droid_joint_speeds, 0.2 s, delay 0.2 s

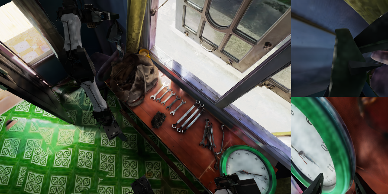R joints -18 102 56 -16 -1 87, 386 -354 34, 46 -13 -88, -85 23 -48, 52. L joints 74 110 114 -47 46 103, 251 668 312, 83 29 -49, -30 -50 -81, 27. Camera 79 -73 851, 21 35 -91, 86 -51 0

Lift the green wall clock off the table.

[0.01, 0.01, 0.00, 0.00, 0.00, 0.01, 0.48, -0.01, 0.02, 0.03, -0.03, -0.01, -0.01, 1.00]
